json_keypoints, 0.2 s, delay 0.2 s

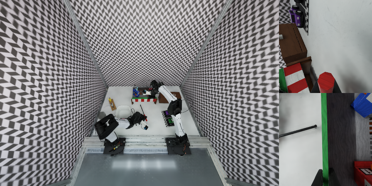R 430 -38 137, 0 46 -89, 100 1 0, 7. L 223 1 55, 42 -71 -56, -28 48 -83, 14. Camera -112 59 896, 63 1 -77, 0 -100 -1
{"right": {"points": [430.6, -93.9, 243.8, 416.6, -38.6, 137.4, 443.6, -38.3, 137.4]}, "left": {"points": [172.0, 86.5, 121.7, 218.1, 9.1, 40.6, 227.5, -7.4, 68.8]}}

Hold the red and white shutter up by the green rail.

{"right": {"points": [430.6, -93.9, 243.8, 420.1, -38.6, 137.4, 440.1, -38.3, 137.4]}, "left": {"points": [213.6, 73.2, 124.0, 266.9, -6.8, 51.4, 272.6, -15.8, 68.3]}}
